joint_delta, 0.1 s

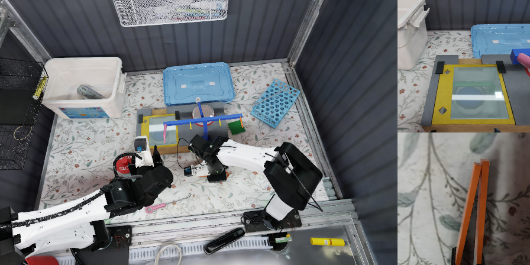R joints 46 93 52 -49 2 -44, 185 -121 25, 1 -2 -100, 100 -1 1, 26. L joints -69 68 45 -23 -61 -42, 235 100 212, 94 0 -34, -1 -100 -1, 40. Camera -91 -49 923, 46 -3 -89, -10 -99 -2

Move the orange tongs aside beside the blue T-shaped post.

R502516488529486497490 L500500500500500500501
